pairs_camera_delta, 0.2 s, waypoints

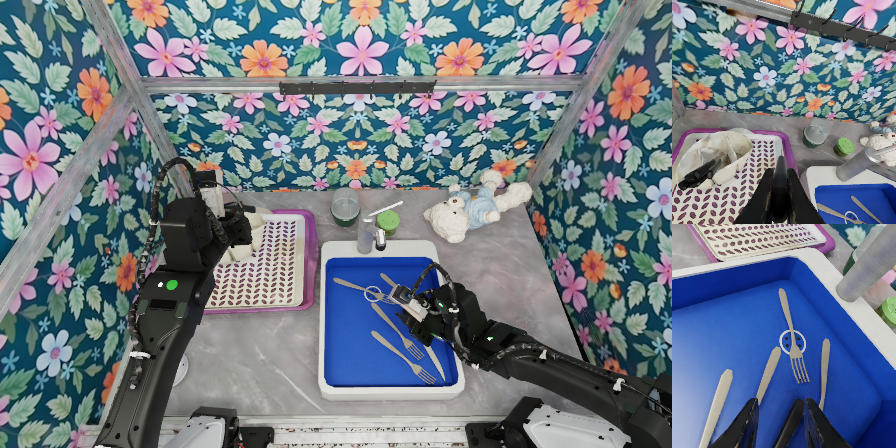R 158 201 837, -55 -6 83, 54 -78 30, 33. L -195 -33 707, 14 -54 83, 97 -7 -21, 10. Camera 892, -1 -63 -78

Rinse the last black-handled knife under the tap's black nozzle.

R: position x=+5 y=+0 z=-2 rotation rx=-4.4 ry=+3.9 rz=+3.1 grip=+1 | L: position x=-32 y=-17 z=+7 rotation rx=-2.7 ry=-6.0 rz=-0.9 grip=-10
